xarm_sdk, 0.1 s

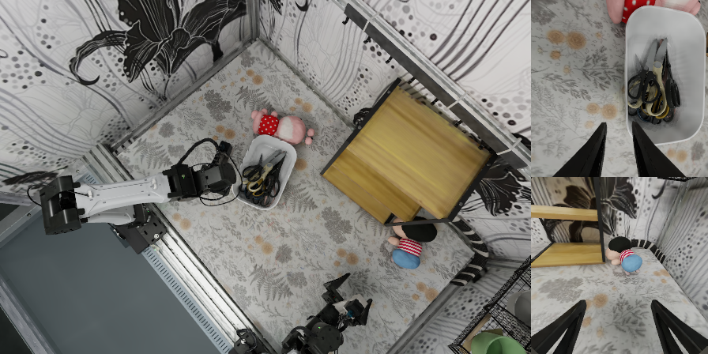R 357 -319 114, 97 -8 -25, -6 -100 7, 89. L 299 194 103, 43 2 -90, 40 -90 18, 33. Camera 272 -18 997, 13 14 -98, 74 -68 0
right.set_servo_cartesian([357.5, -318.7, 114.5, 165.1, -75.2, 10.8])
right.set_gripper_position(850)
left.set_servo_cartesian([299.2, 194.0, 102.7, 169.0, -23.3, 28.5])
left.set_gripper_position(312)

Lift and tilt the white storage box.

right.set_servo_cartesian([357.5, -318.7, 114.6, 165.1, -75.2, 10.9])
left.set_servo_cartesian([315.3, 190.4, 82.4, 169.5, -23.0, 28.8])
left.set_gripper_position(305)
